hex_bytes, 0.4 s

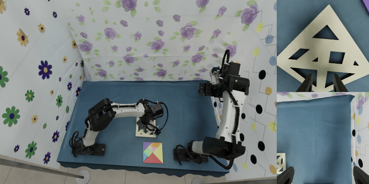R 374 652 432, 3 89 45, 100 1 -8, 94. L 45 929 350, 3 100 1, -70 3 -71, 33. Camera 967, 0 83 55, 100 0 0

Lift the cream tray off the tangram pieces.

800800800800800800000A399E57C97AF7CE5DABD1
